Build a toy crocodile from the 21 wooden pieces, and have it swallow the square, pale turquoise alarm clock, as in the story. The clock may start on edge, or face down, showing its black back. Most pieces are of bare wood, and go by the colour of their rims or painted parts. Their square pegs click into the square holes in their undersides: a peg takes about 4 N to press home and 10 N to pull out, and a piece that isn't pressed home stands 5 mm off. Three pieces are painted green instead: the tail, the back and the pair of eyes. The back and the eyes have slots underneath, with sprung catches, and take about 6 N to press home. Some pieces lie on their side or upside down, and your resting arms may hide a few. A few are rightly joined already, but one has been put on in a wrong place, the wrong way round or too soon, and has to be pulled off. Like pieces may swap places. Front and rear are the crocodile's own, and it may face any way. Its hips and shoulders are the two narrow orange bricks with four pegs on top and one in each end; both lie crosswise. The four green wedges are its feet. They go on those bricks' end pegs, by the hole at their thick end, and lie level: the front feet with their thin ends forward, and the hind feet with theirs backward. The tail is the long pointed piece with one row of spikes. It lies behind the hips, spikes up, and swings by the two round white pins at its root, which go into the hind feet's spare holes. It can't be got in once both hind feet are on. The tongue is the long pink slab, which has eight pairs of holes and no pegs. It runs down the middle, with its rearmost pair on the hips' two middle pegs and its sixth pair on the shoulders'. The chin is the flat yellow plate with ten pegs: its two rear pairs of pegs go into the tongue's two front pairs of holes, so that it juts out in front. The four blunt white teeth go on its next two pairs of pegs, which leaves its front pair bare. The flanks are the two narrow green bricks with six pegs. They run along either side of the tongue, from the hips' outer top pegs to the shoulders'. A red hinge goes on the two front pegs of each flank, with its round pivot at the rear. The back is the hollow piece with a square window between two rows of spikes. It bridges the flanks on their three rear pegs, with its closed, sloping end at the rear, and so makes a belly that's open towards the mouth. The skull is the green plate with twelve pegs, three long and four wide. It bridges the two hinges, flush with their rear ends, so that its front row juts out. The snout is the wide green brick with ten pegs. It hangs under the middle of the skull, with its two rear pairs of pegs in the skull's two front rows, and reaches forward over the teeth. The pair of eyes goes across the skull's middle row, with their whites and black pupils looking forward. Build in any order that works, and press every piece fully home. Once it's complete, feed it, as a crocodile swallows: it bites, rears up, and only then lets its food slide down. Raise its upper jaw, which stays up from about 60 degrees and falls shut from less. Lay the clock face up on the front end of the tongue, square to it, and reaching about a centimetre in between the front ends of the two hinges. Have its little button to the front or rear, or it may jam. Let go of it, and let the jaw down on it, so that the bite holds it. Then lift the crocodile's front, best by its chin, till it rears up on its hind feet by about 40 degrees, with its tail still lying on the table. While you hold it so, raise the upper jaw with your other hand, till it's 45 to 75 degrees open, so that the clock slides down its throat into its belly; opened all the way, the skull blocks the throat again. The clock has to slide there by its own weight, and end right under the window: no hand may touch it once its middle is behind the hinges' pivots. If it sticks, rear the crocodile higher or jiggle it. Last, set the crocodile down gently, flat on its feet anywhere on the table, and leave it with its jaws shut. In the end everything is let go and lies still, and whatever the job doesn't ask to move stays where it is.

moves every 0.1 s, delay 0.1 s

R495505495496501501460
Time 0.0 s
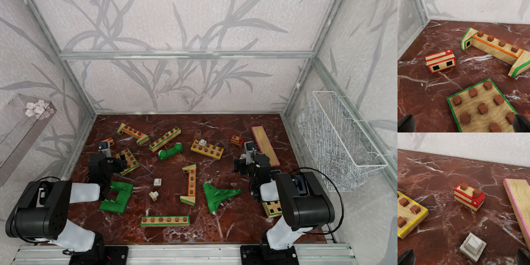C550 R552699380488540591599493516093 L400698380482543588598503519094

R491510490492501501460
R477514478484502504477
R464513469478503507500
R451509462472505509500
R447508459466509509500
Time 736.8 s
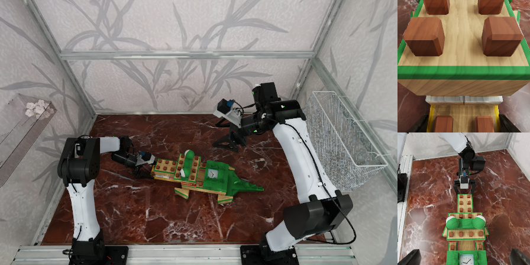C550 R512631354417554515519501598082 L449714366583554485483499401063

L492506500501501504500
L492506500501501504500
L493506500501501504500
L493506500501501504500
L493506501501501504500
L493506501501501504500
L493506501501501504500
L494505501501501504500
L495505501501501504500
L496505500501501503500
L497504500501501503500
L498504500
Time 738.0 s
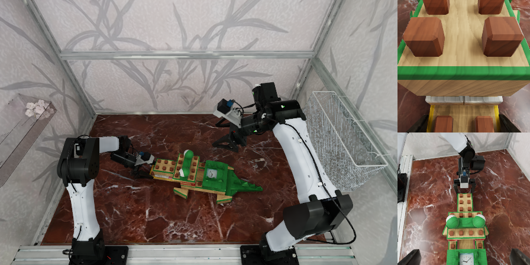C550 R512631354417554515519501598082 L448714367583554486483499401063

L498504500
L498504500
L498504499
L498504499
L499504499
L498504499
L498504499
L499504499
L499504499
L498504499
L498504499
L499504499
L499504499
L498504499
L499504499500501502521
L499504499500501502521
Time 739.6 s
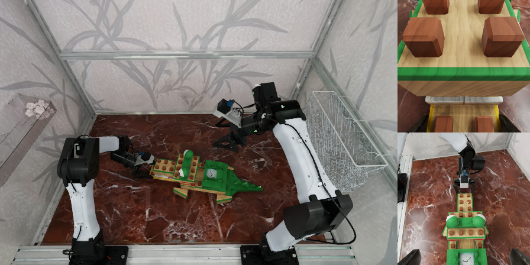C550 R512631354417554515519501598082 L448715367581557486482500402066

L503498497498500498514
L514491492495500493500
L516489491494499492500
L515489492494499492500
L512488491493499492500
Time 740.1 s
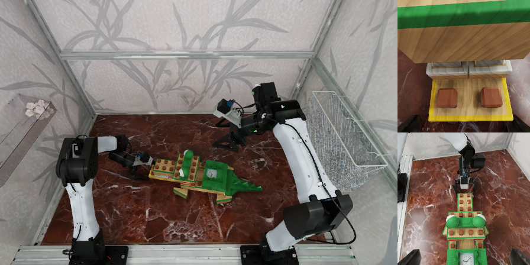C550 R512631354417554515519501598082 L444718369577563488481504402083

L505487492493498493500
L496485495494498495500
L489483498495498496500
L483479504499498496500
L477477508501498497500
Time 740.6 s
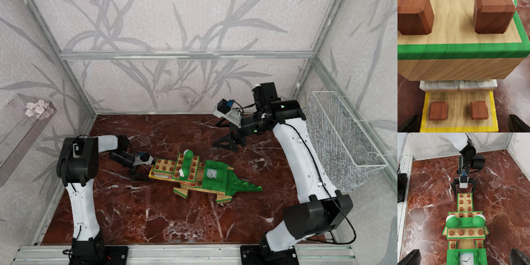C550 R512631354417554515519501598082 L445715366579559484481498402083

L474467506501499497500
L474457503
L482465499
L490477494
L496487492
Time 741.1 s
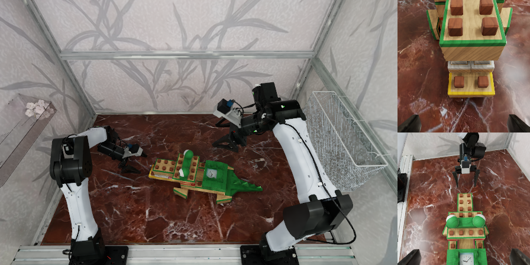C550 R512631354417554515519501598082 L436705371581558487483501401083

L498490494
L498491497
L498491498
L498492499
L498493500
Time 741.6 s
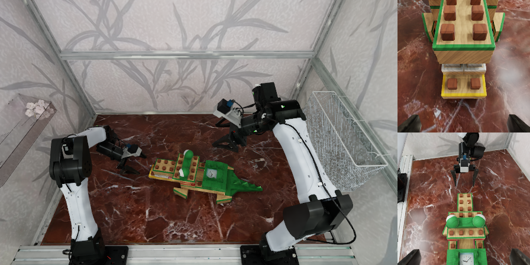C550 R512631354417554515519501598082 L436704369581557484482498402083

L498493501
L498495501
L498498501
hold
hold
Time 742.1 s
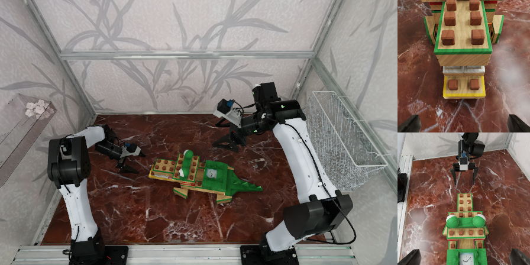C550 R512631354417554515519501598082 L435701369581557485482500402083

hold
hold
hold
hold
hold
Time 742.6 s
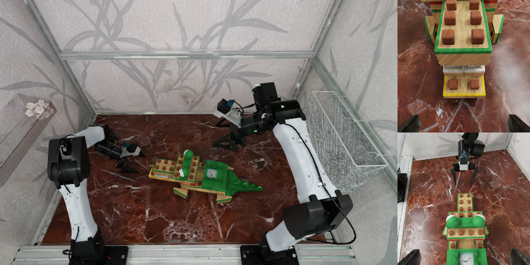C550 R512631354417554515519501598082 L435701369581557485482500402083

hold
hold
hold
hold
hold
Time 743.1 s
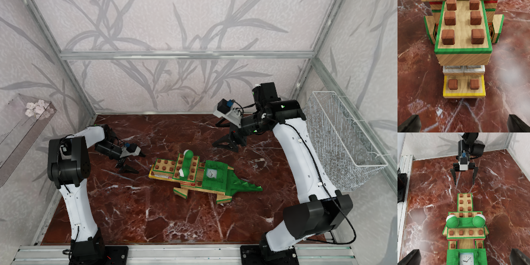C550 R512631354417554515519501598082 L435701369581557485482500402083

hold
hold
hold
hold
hold
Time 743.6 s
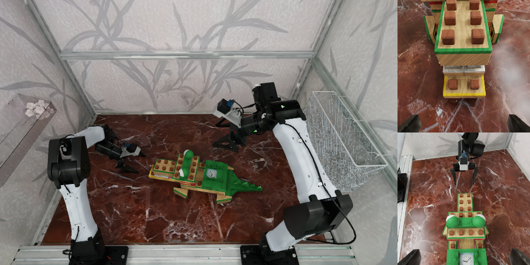C550 R512631354417554515519501598082 L435701369581557485482500402083

done
